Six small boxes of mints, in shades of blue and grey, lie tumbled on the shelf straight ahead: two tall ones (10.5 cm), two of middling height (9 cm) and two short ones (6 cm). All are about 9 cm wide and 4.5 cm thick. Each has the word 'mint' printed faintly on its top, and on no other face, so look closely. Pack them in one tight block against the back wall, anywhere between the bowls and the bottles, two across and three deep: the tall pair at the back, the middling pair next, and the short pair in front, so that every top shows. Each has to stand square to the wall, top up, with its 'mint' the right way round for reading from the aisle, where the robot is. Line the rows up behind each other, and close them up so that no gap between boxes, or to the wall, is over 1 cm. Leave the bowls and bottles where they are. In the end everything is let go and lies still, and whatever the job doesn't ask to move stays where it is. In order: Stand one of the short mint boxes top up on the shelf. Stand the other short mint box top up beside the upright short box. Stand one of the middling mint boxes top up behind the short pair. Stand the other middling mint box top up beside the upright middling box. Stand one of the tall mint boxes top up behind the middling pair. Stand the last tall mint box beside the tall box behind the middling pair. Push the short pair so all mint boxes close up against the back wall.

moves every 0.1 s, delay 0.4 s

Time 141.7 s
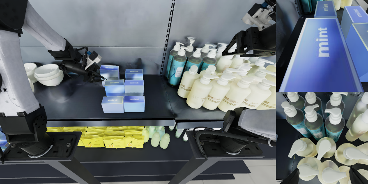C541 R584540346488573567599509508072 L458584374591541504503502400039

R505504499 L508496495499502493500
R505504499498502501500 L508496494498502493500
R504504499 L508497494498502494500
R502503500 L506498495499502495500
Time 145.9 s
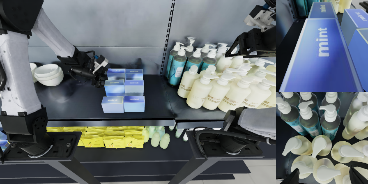C541 R586541346490575566599507507072 L467588373593536500500500400071

L466489510504498500500
L459489510507499500500
L465483499506499502500
L473477490506499505500
L481476488506500506500
L491472482502496509484
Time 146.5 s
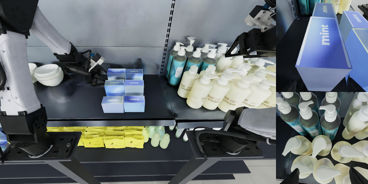C541 R586541346490575566599507507072 L459585372593536499503491400071

L499475474496493511484
L502481475492492510493
R485503503501499502485 L505485476489490509500
R470506505502497504485 L508491475487489509500
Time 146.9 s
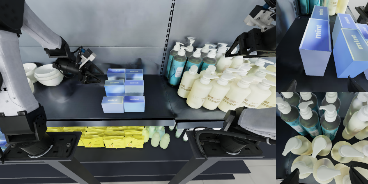C541 R586541346490575566599507507072 L453578368592539501504492400063

R462508506503497506492 L510490473485488509500
R461501504503500506500 L511490475486487509500
R461498503503501507500 L510492475486486508500
R463497503502503508500 L510494475485485508500
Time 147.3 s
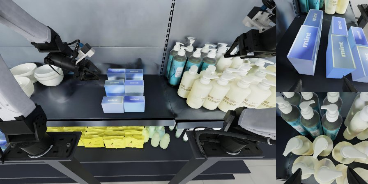C541 R582543347485575565599509512058 L455572360588548506513489401056

R464496501501504508500 L510496476485484508500
R464495500501505508500 L510497477486483508500
R467494501501506508500 L509499478486482508500
R468496499500507508500 L507502479487481508500
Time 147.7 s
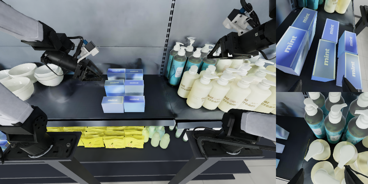C541 R566543349475570567597515521057 L460568352583555509523481405056

R468498498500507507500 L506505480487480508500
R468499498500508507500 L505506481487480507500
R470505497499509506500 L504507483488479507500
R471511495498510506500 L504509484489478506500
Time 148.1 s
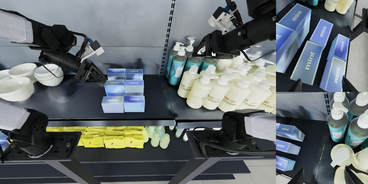C541 R551542348466567566594522526057 L465566344578561513536474410056

R471514494497511506500 L503510485490478506500
R483508498499511504500 L498509492492481505500
R486512497499511504500 L497509493493481505500
R484517494500510504500 L499510491494481505500
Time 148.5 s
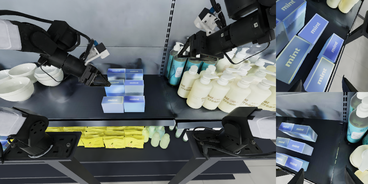C541 R537544345461566564592529527057 L470566336572567517549468419056

R479523489499509504500 L502510487494480504500
R487516494499509503500 L498508494495481504500
R490517494500510503500 L496510495495480504500
R488520492501509503500 L497512493496479504500
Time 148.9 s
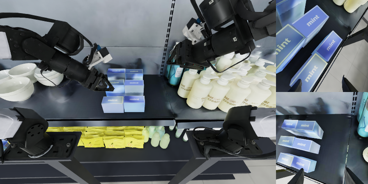C541 R529549341460567563592533523057 L472568330567571520559464428056

R485527488500509503500 L499513489496478503500
R491519493500509503500 L496509497497480502500
R492519492500509503500 L494510501498478502500
R489519490501508505500 L494512499499478502500
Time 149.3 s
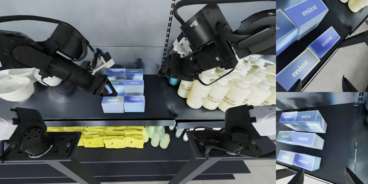C541 R522558337462569561592535518057 L475570324563575523568461438056

R487527485501507504500 L495514496499478502500
R493520490501507503500 L493510502500480502500
R490518491501508503500 L492511507501479501500
R484518490502508505500 L491515507501478502500
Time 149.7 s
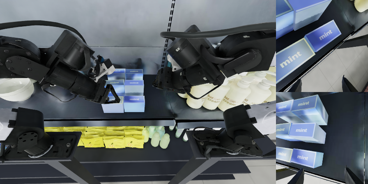C541 R518567333463571561592536514057 L476573320559577526576460448056

R480524486501508505500 L490519506501477503500
R488517491502507504500 L490513508502480502500
R483512494502508505500 L489514512504480501500
R476510496502508507500 L489515513505480501500
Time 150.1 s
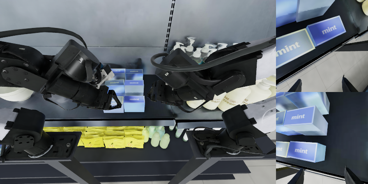C541 R512577327464572560592538510057 L477577316553578533583459462056

R472511495502507506500 L487518513504481502500
R471503496503506507500 L487515513504482502500
R476493499504505508500 L489508512505487501500
R479493502504504508500 L489509512505489501500
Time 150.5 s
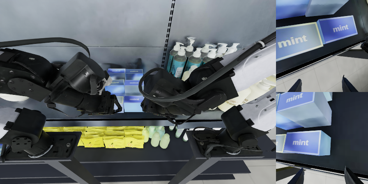C541 R507586323466572560592539506057 L476582316546579540588460476056

R481495504504504507500 L489511513505490502500
R482497504504503505500 L488513512505491503500
R483496504504503505500 L489512512505491503500
R483494504504502505500 L489509512505492502500
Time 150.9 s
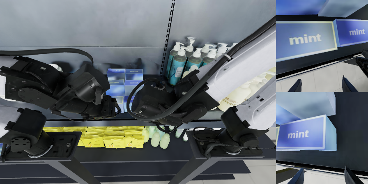C541 R502591321466572560591542502057 L475586318542579545591460486056

R484494504504502505500 L489509512504493502500
R484494504503502505500 L489508511504493502500
R484494504503502505500 L489509511504493503500
R485493504503502504500 L488507511504493503500
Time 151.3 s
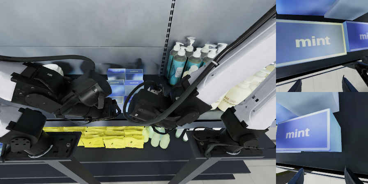C541 R500594322466572561590543501057 L474590319539579547592461490056

R488493503503502503500 L489504511505494503500
R490493502503502503500 L490501511505494502500
R491493502503502503500 L490500510504495502500
R492493502502502503500 L490501510504495502500
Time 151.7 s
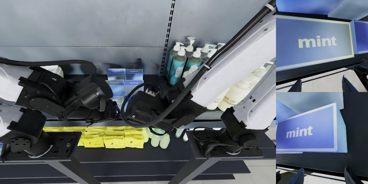C541 R497595322464570561590545501057 L474592320537579548592461492056

R492493503502502503500 L490501509504495502500
R493493502502501503500 L492500508504496501500
R495493502502501502500 L496499506503497501500
R496495501 L498498503
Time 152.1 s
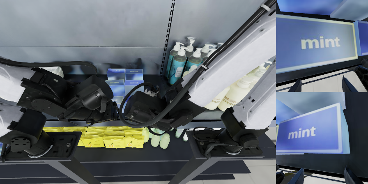C541 R497595322465570562589545500057 L473593320536579550592462493056

R498497501 L500498501
hold
hold
hold
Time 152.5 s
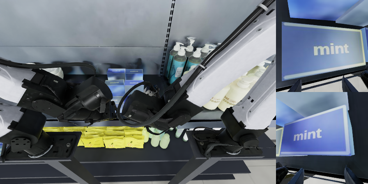C541 R495593323464569563588547500057 L471593322533578553593464495056

hold
R500500504 L502499504499501499500
R499499509501499500500 L503498510
R499499515 L503498514
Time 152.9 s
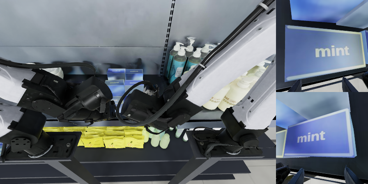C541 R495593323464568564588547500057 L471593322533578554593464496056

R501501519 L505499514499503499500
R503504522500498497500 L505500518499505500500
R503506524499497497500 L505500521499505501500
R503506530499497496500 L505500527499505501500
R503507533499497496500 L507498532500506501500
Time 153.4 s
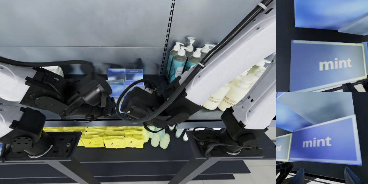C541 R493591327463566565587549500057 L471592327532577555592462499056

R502507535499497496500 L509496536500507500500
R500504537499496497500 L510495537500507500500
R498502538499496498500 L510495537501507500500
R497501539499496498500 L510495538501507499500
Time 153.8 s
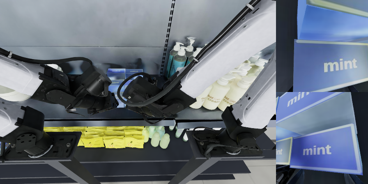C541 R494592336464566566587549499057 L469594336530578555593463501056

R496500539499496498500 L509494539502507499500
R496499540499496499500 L509494541502506499500
R496499538500496500500 L510493539502506499500
R496499534500497500500 L509493536502505499500
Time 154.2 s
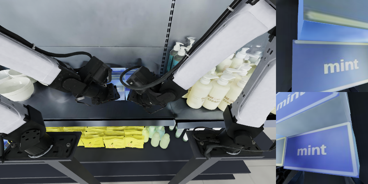C541 R494593349465567565588547499057 L470594348530579553593464501056

R497499527500497500500 L509493530502505498500
R497498523500497500500 L509493527502505498500
R498498519 L509493524503504498500
R498498517 L508493522503504498500
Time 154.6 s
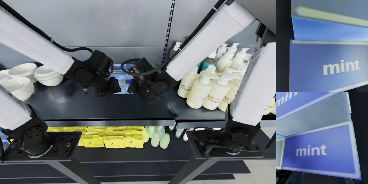C541 R494594361465568564589546499057 L470595359530580552594465500056

R499498515 L507493519503503498500
R499498514500499501500 L507493518503502498500
R500498514500501501500 L507493517503501498500
R500498514 L507492517503500498500
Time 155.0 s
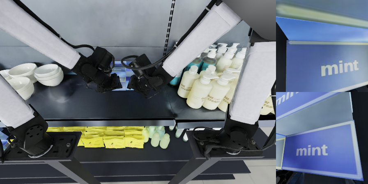C541 R493594366465568564589546499057 L471595364530580552594465499056

R501498513 L506492517502500498500
R501498513 L506492517502501498500
R501499510 L505493514502501498500
R501499508 L505494511502501498500
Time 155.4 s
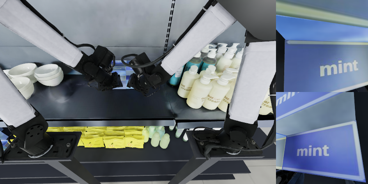C541 R493594369465568564589546499057 L471595367530580552594465499056

R502499506 L505495508502502498500
R502499506 L505495508502502498500
R502499506 L505495508502502498500
R502499506 L505495508502502498500
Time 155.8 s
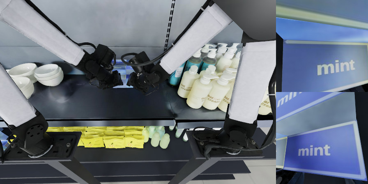C541 R492593370465568565589546499057 L471594370530579553594465500056

R501499505 L505495507502502498500
R501500503 L504495505
L503497503
L502498502
L502498501
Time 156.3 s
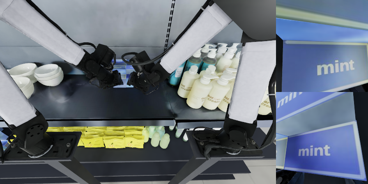C541 R493593372465568564588547499057 L472594371531579553593464499056

L501498501
L501498501
hold
hold
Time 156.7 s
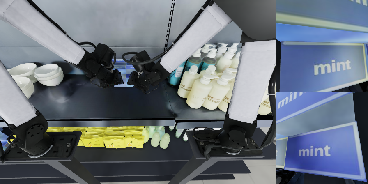C541 R493593372465568564588547499057 L472593371532578553593463498056

hold
R501495486 L501493487
R501490473 L501488473
R512471471501500499536 L484476467500500501536
R521452472504499499536 L466471464499500504536
R530438487507498500517 L449474472499500507516
R534438495508497499500 L441475483500501508500
R538444499507496496500 L440479484500503508500
R539448500507495494500 L444478483500506508500
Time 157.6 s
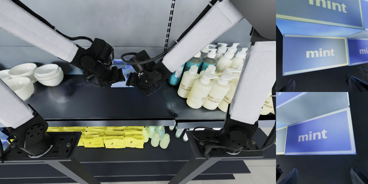C541 R496588366467570563590543499091 L470584365533577554593463496091

R536445500507493496500 L448473483502508508500
R532438501509491497500 L451468485503508507500
R534438500510491498500 L454466484505509507500
R536442497509491497500 L455466482505509507500
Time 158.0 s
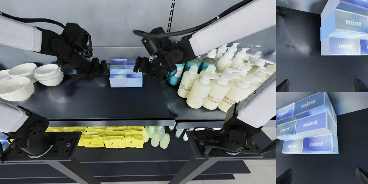C541 R509569366470568567592539502091 L448574362525579556595470501091

R535455494508491497500 L463471481504509507500
R531465492507491497500 L471474482504509506500
R530473490506491497500 L475478482503508505500
R517481491504492498500 L487487487502507504500
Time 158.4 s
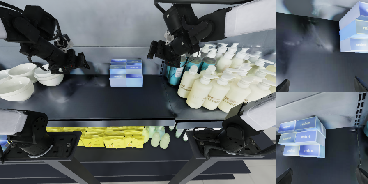C541 R522554367472566570594534506091 L430563359519579558597476500091

R517483490504492498500 L488486487503507504500
R523487488503493497500 L484485482502505503500
R532487487503494497500 L477480480503504504500
R519488489504493498500 L488485487503505503500
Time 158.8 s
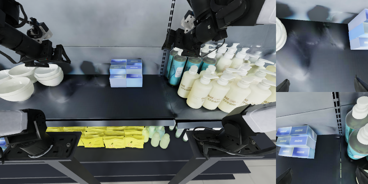C541 R537544367473563573595529510091 L416553355514577562599484497091

R517493488503493498500 L491487488503506503500
R523498485501493497500 L489487484502505503500
R532499483500495496500 L483483482503504504500
R517498486501493497500 L492489489503505503500
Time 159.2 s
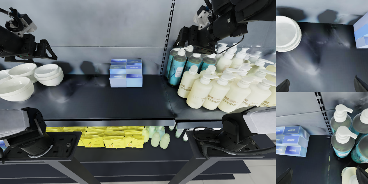C541 R547541365476564573596525510091 L408547350510577563599488498091

R514500486501492497500 L503497495501507500500
R519502484499493497500 L509504497499506498500
R528502481499495496500 L508505497499504497500
R513498487501493498500 L508505497499502496500
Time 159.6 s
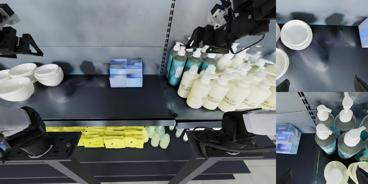C541 R560541362480566573598520509091 L400540346504574567600495499091

R512495486502493497500 L507505497499502496500
R516495483501494497500 L506505498498501496500
R521495482500495496500 L504505499
R513493487502494496500 L503504499
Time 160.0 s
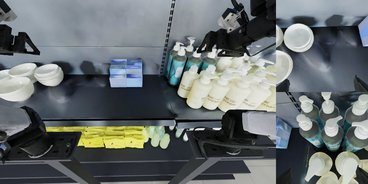C541 R570543357484570570598516507091 L401539346506574567600496494091

R508492490502493497500 L502503499
R506493490501494498500 L502504499
R505492492502495498500 L501503500
R502493494502495498500 L501503500
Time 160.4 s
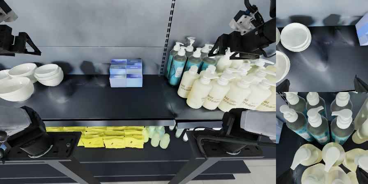C541 R579544352488573567599513504091 L402540345509574567600494494091

R500494495501495499500 L501503499
R499495495501495500500 L501503499
R499495496501496500500 L500502499
R499495496501496500500 L500502500
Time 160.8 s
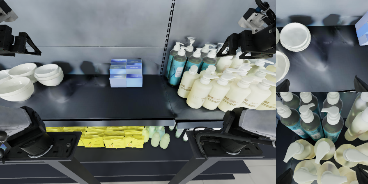C541 R584542349491574566600509504091 L402540345509574566600494493091

R499495496502497500500
R497496497502497500500
R494497498502496501500
R493496499502496502500
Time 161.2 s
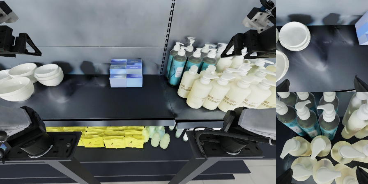C541 R587542347492576565600507504091 L402540345509575566600493494091

R493496500502497502500
R492496501502497502500
R492497500502497502500
R493497500502498502500
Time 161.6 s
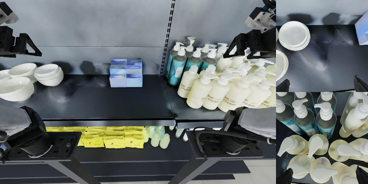C541 R588541346493576564600506504091 L402541345509575566600493494091

R495498500
R497500500
R498500500
hold
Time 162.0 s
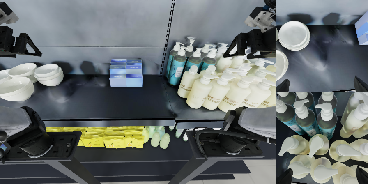C541 R587541346491576565600507506091 L402541345509575566600493494091

hold
hold
hold
hold
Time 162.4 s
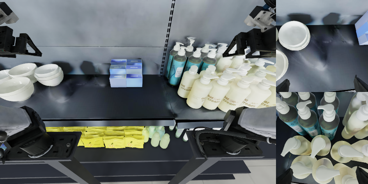C541 R587541346490575565599508507091 L402541345509575566600493494091

hold
hold
hold
hold
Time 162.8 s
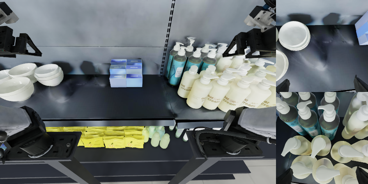C541 R587541346490575565599508507091 L402541345509575566600493494091

hold
hold
hold
hold
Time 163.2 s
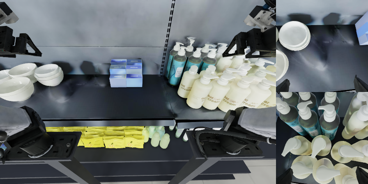C541 R587541346490575565599508507091 L402541345509575566600493494091

done
